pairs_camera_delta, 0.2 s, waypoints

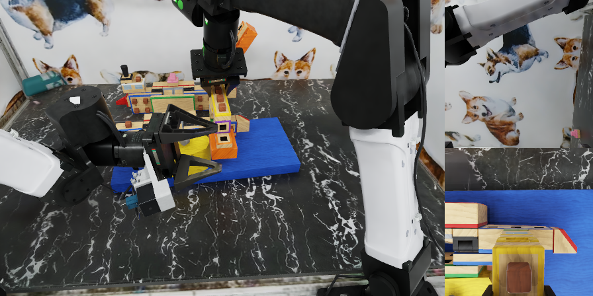R -10 -124 612, -6 45 89, 99 -9 11, 32. L -17 3 437, 100 2 -8, 5 72 70, 82. Camera 505, 0 -74 -67

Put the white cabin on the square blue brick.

R: position x=+1 y=+2 z=+0 rotation rx=-0.4 ry=+0.3 rz=-0.3 grip=+20 | L: position x=+0 y=+0 z=+0 rotation rx=+0.0 ry=-0.1 rz=+0.0 grip=+1
